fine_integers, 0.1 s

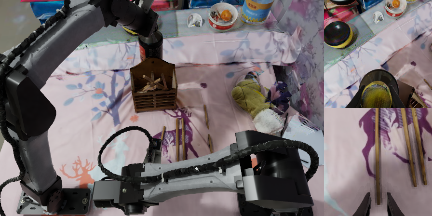R 65 29 46, 41 -9 -91, -17 -99 2, 26. L 453 44 249, 55 -33 -77, -52 -86 0, 34. Camera -89 -3 733, 48 1 -87, 1 -100 -1
6488,2947,4636,30021,-2499,6557,2561,45277,4422,24909,26872,-7479,9794,3421

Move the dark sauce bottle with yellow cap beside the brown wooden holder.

6485,2939,4623,30019,-2450,6541,2660,45526,4536,28399,26205,-7284,10826,0
